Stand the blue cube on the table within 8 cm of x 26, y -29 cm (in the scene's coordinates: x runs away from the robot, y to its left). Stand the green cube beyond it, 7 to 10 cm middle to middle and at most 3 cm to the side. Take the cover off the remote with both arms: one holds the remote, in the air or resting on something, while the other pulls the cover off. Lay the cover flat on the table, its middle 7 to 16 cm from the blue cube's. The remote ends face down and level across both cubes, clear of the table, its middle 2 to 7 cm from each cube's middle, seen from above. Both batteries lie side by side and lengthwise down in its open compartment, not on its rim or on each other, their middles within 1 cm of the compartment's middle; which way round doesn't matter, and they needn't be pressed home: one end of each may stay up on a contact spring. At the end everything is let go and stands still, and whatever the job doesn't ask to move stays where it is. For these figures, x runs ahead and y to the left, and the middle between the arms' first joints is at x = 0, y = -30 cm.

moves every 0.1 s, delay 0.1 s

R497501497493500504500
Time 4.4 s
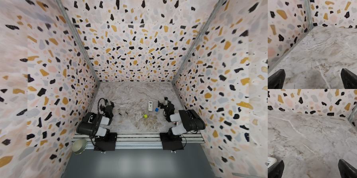C549 R583695374494528596599493508094 L421690362451519585587513547094

R494502493486500507500
R492501492481501510495
R491502492478502512495
R489513489473502512494
R489519484470502512500
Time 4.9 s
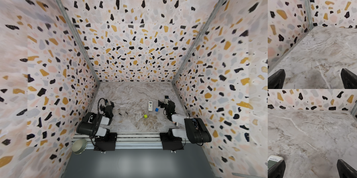C549 R581692373493545589600505506087 L421690362451519585587513547094

R489518482470503511500
R489513482471504511500
R488510482471505510495
R488508481472506510495
R489508481472507509494
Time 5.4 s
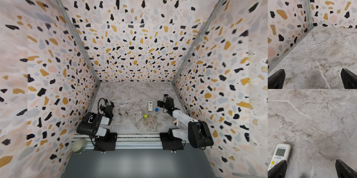C549 R577694370491567573599515498082 L421690362451519585587513547094

R490511479471507508500
R490511478470508507500
R489509478471509506500
R489507477471509505495
R490506477472510504495
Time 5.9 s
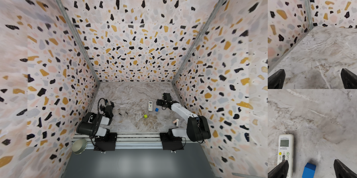C549 R574697366491586550597519483076 L421690362451519585587513547094

R491505476472511502494
R491505475472511501500
R494504478478508501500
R496503478480508500500
R496502478481508499500
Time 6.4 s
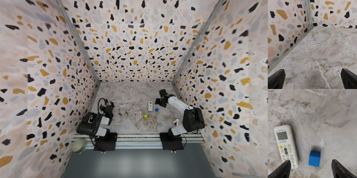C549 R571698362495597524593513467071 L421690362451519585587513547094

R494500481481507499500
R493500482481508498494
R495500480480508497494
R495500479480508497500
R497499481484506498500
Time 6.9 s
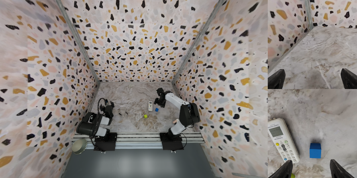C549 R568699360499600507590504457065 L421690362451519585587513547094

R499499482488504499500
R500498484492502499500
R500498487493501500500
R499498489494501500500
R499498490495500500500
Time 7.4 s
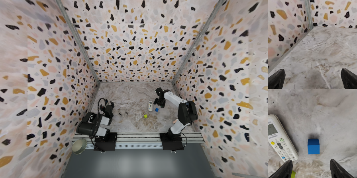C549 R568699358500600502589501455065 L421690362451519585587513547094

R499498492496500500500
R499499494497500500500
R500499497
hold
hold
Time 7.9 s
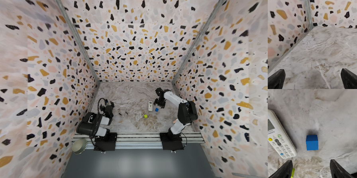C549 R568698356500600499589500454065 L421690362451519585587513547094

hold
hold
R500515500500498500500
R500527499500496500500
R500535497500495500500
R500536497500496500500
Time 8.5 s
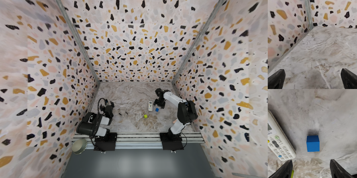C549 R568705354501600496590498456065 L421690362451519585587513547094

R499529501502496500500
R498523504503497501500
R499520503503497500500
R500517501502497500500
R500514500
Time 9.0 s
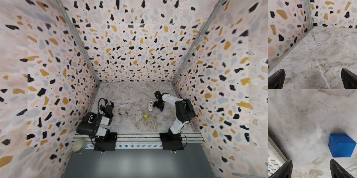C549 R568712355500600498590499457065 L421690362451519585587513547094

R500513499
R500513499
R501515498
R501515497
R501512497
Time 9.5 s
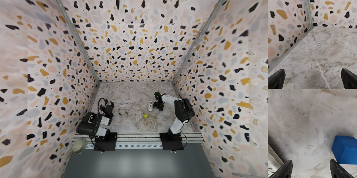C549 R568715355500600498590499457065 L421690362451519585587513547094

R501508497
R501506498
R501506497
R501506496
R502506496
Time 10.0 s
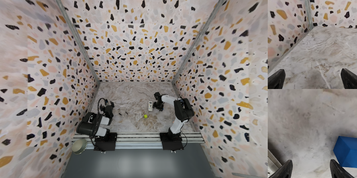C549 R568716355500600499591499458065 L421690362451519585587513547094

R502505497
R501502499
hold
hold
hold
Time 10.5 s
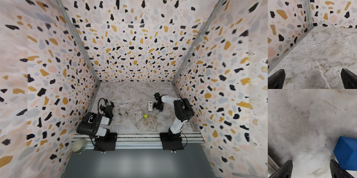C549 R568717355500600499591499459065 L421690362451519585587513547094

hold
R500485499
R500469499
R504456501500502500500
R508445504502504501500
R523457504502510501500
R537474501500515500500
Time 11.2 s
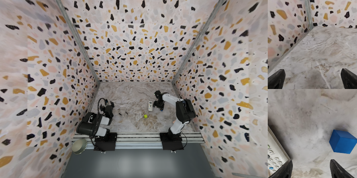C549 R569706357499600501590501457065 L421690362451519585587513547094

R532488497498513500500
R527501499499511500500
R523507501500510500500
R519509501500508500500
R513513502501506500500
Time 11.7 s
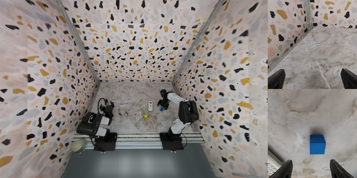C549 R582707356499600497582499442065 L421690362451519585587513547094

R505516503501503500500
R502518502
R501516504
R501512505
R501510505
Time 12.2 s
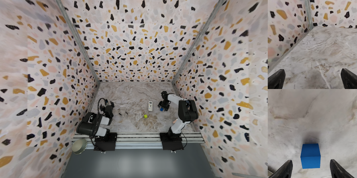C549 R582713355499600497581499442065 L421690362451519585587513547094

R501509504
R501509503
R501509502
R501507502
R501504502
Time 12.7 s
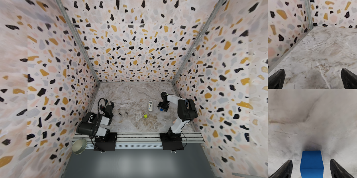C549 R582717356499600497581499442065 L421690362451519585587513547094

R501501502
R501500502
hold
hold
hold
R501500500500501500460
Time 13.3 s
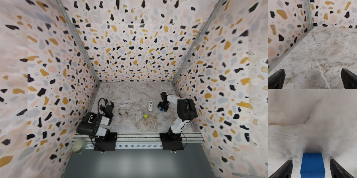C549 R582717356499600498581500442055 L421690362451519585587513547094

R501500500500501500460
R501500501501501500460
R501500500500501500471
R500500500500500500472
R500500500500500500472
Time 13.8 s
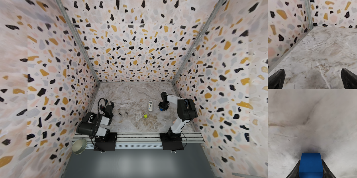C549 R582717356499600498581499441029 L421690362451519585587513547094

R500485500
R499470500
R488458498500496500490
R476449497502493500490
R464461491501490500490
R457476486500488500490
R457488484499489500490
